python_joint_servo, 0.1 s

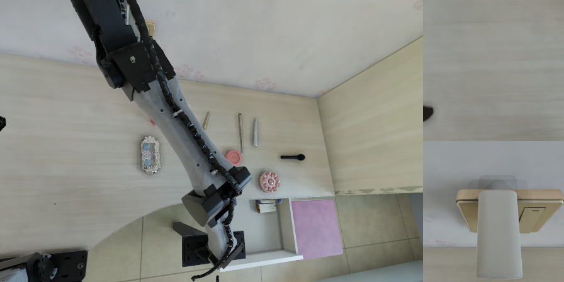R joints 36 130 138 -55 28 25, 514 43 259, 77 -3 -64, -2 -100 2, 55. L joints 12 77 98 -84 7 12, 279 269 309, 47 -2 -88, -4 -100 1, 93. Camera 146 8 705, 27 -32 -91, -4 -95 32
right.servo_j([0.632, 2.265, 2.415, -0.952, 0.492, 0.434])
right.gripper.move(0.055)
left.servo_j([0.211, 1.351, 1.719, -1.460, 0.119, 0.212])
left.gripper.move(0.093)

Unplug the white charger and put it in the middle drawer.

right.servo_j([0.615, 2.321, 2.462, -0.929, 0.480, 0.420])
